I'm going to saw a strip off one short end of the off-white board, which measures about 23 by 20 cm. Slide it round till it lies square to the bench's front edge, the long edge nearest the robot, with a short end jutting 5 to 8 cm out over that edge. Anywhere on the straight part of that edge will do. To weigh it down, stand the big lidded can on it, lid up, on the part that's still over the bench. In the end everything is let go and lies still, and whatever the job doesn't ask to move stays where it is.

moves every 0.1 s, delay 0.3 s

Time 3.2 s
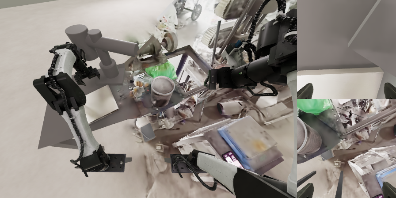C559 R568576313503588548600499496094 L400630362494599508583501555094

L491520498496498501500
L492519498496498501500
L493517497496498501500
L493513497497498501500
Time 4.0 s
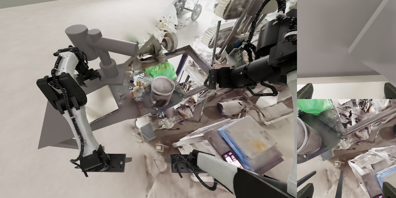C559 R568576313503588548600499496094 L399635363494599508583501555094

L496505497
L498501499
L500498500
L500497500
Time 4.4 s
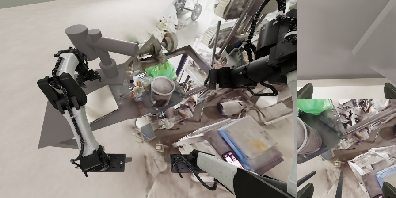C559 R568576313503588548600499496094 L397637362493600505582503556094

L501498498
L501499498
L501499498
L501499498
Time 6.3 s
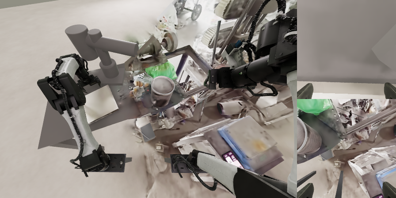C559 R568576313503588548600499496094 L395645355496600496581505559094

L512497496500504496500
L516495490498505494500
L521495484495505493500
L527494478493506491500
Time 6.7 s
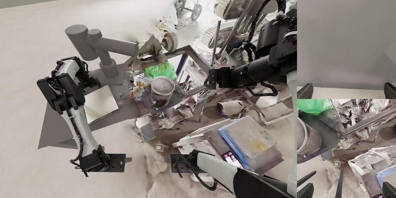C559 R568576313503588548600499496094 L395648354497600495580506559094

L531492472491507490500
L534492465490508490500
L537492461490509490500
L540493460490510491500
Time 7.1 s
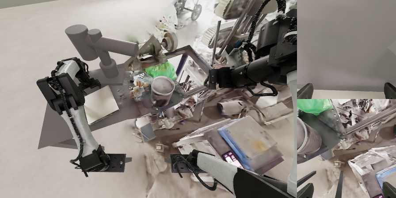C559 R568576313503588548600499496094 L396648352498600493581506558094

L540493462492511491500
L539494465495512493500
L537494466497512494500
L532494469499511495500
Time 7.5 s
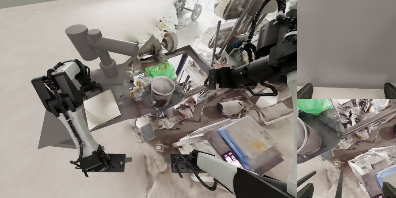C559 R568576313503588548600499496094 L402648343503599485584506555094

L528494474501509496500
L522494478502507497500
L519494482503506497500
L515493490503505497500
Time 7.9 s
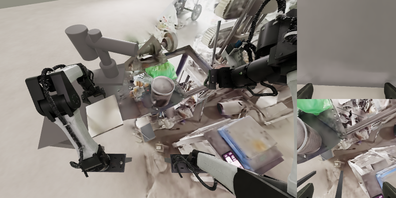C559 R568576313503588548600499496094 L411648331505598479588506548094

L511492497503505498500
L507482507503505498500
L504472514504505498500
L502455517505504499500
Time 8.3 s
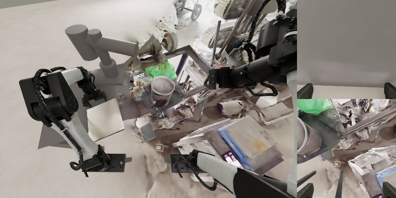C559 R568576313503588548600499496094 L413648326505598479588505547094

L502446514505504499500
L506453503502504498500
L508461496500504498500
L509473493499504498500
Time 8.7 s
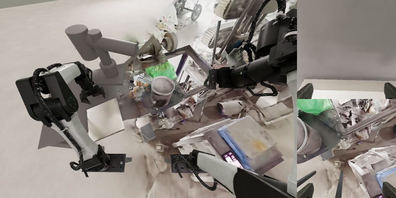C559 R568576313503588548600499496094 L411638333503599485588504546094

L509480494500504498500
L509484495501504498500
L509486497502504498500
L508486499502504498500
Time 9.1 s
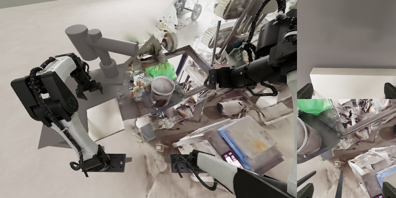C559 R568576313503588548600499496094 L411632333503599484589504546094

L508486499503503498500
L507487500503503499500
L506489501503502499500
L505495501
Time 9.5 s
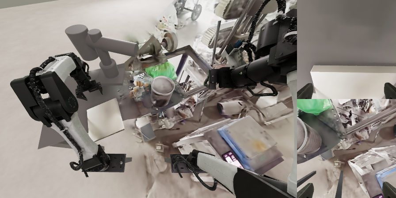C559 R568576313503588548600499496094 L411631332504598483589504545094

L503501500
L501503501
L500503501
L500503500
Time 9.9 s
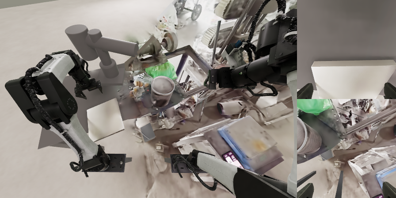C559 R568576313503588548600499496094 L413628332504599486590503543094

L499503500
L499503500
L499503500
L499503500
L499503500
L499503500
L500503500
L499503500
L499503500
L499502500
L500503500
L500502500
L505498499
L509494498500498499500
L522484496501496499492
L534473493503494498492
L548459489504491497487
L556447485506489497491
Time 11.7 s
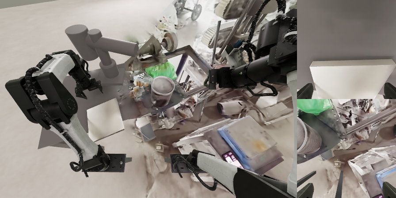C559 R568576313503588548600499496094 L414628332504599486590502543093

L554449484506488497486
L550458484505487497490
L545468484503487496494
L531480487501489497500
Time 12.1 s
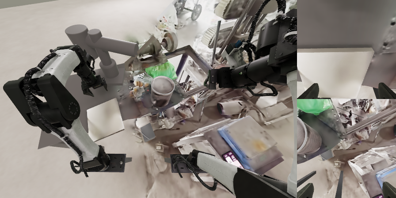C559 R568576313503588548600499496094 L430617332507599492588498548075

L531482488501489497488
L535482488502489497488
L543479488503489497494
L535480489504491498500
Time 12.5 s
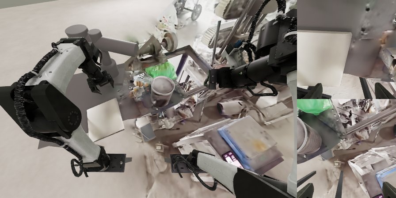C559 R568576313503588548600499496094 L441611330510599495584495554064

L533480490504490498488
L534481491504489498488
L540481491505489497493
L533482493505491497500
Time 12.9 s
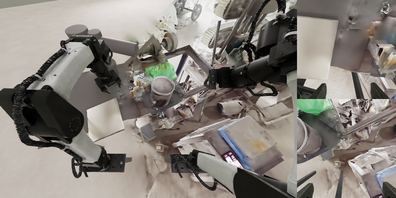C559 R568576313503588548600499496094 L452608329511599497581492558056

L533481495507490497491
L534482498507489497491
L541481500508489497495
L533482502509491498500
